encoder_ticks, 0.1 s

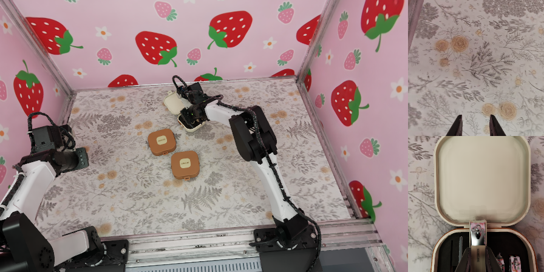R joints 28 139 107 -17 -4 -5, 536 -5 34, 53 37 -76, 57 -82 -1, 17. L joints 14 70 45 -34 2 3, 291 374 121, 51 9 -86, 18 -98 0, 29. Camera -136 -45 849, 56 -2 -83, -7 -100 -2
2371,3632,3265,1850,2000,1991,17,2212,2846,2556,1665,2065,2086,29

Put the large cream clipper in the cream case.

2368,3612,3235,1877,2000,1987,12,2212,2846,2556,1665,2065,2086,29
